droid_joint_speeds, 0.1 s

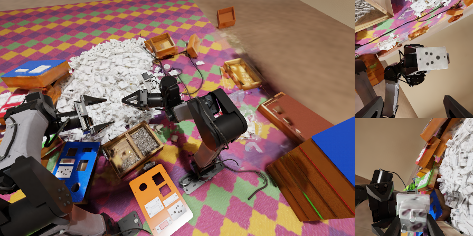R joints -4 85 32 52 -62 62, 353 -65 214, 53 85 0, 38 -23 -90, 33. L joints -4 97 82 -65 73 -71, 317 17 244, -1 -95 -30, 87 -15 47, 82. Camera -108 3 707, 47 -32 -82, -55 -83 0

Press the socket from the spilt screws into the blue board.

[0.00, -0.03, -0.04, 0.08, -0.16, 0.07, 0.81, 0.00, 0.00, 0.00, 0.00, 0.00, 0.00, 0.11]
